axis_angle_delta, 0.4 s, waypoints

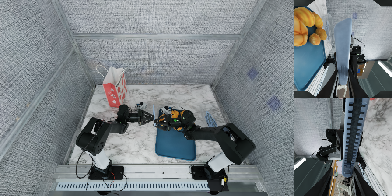R 229 11 201, -2 100 1, 1 1 -100, 46. L 271 28 190, -2 -100 0, 2 0 100, 23. Camera -133 60 876, 63 0 -77, 0 -100 0

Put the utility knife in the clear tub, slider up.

right position: 0.4 0.7 -1.1; rotation: -0.65 0.72 -0.24 2.4; gripper: 0.1
left position: 0.0 0.0 0.1; rotation: 0.26 0.75 -0.60 0.1; gripper: 0.0
